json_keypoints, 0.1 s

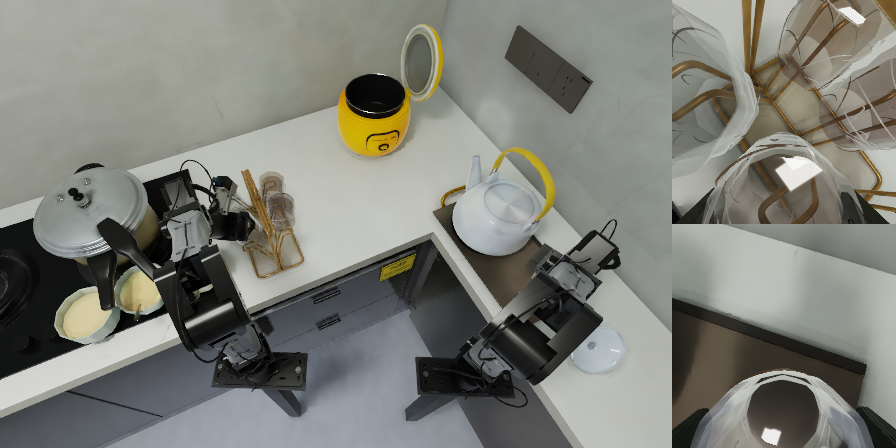R 233 -474 74, 45 -42 -79, -69 -73 0, 91. L 326 313 109, 56 -28 -78, -19 -96 21, 73. Camera -177 40 900, 54 3 -84, 4 -100 -1
{"right": {"points": [179.0, -423.7, 168.4, 271.2, -433.9, 74.0, 194.5, -514.9, 73.7]}, "left": {"points": [258.8, 346.9, 202.2, 317.1, 268.4, 118.5, 334.6, 357.9, 98.7]}}

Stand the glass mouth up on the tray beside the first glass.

{"right": {"points": [177.1, -422.3, 187.5, 269.8, -432.0, 93.4, 192.7, -513.5, 92.6]}, "left": {"points": [256.9, 342.0, 217.0, 320.7, 275.1, 133.6, 333.6, 338.3, 119.1]}}
